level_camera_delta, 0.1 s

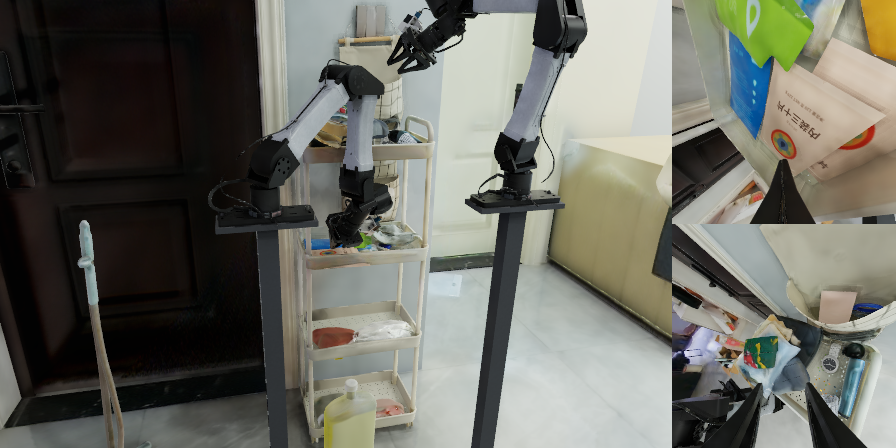R 160 47 1351, -73 59 34, 67 50 55, 46. L -5 523 1255, -37 78 50, 41 62 -67, 0. Camera 574, 0 34 94, 100 0 0

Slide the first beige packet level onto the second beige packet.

R500500500500500500501 L506512510501505498500
